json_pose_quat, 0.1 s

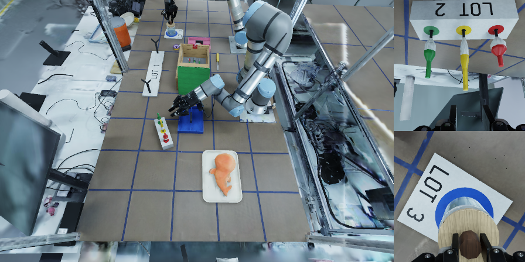R 685 -521 113, 1 0 -100, 86 51 1, 25. L 576 578 224, 81 32 -49, -37 93 0, 33. Camera 455 1131 1014, -2 -48 -87, -100 -1 3
{"right": {"position": [0.685, -0.521, 0.113], "rotation": [0.003, 0.495, 0.869, 0.002], "gripper": 0.025}, "left": {"position": [0.576, 0.578, 0.224], "rotation": [0.495, -0.162, 0.849, 0.092], "gripper": 0.033}}

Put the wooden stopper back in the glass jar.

{"right": {"position": [0.684, -0.520, 0.110], "rotation": [0.003, 0.494, 0.869, 0.002], "gripper": 0.000}, "left": {"gripper": 0.032}}
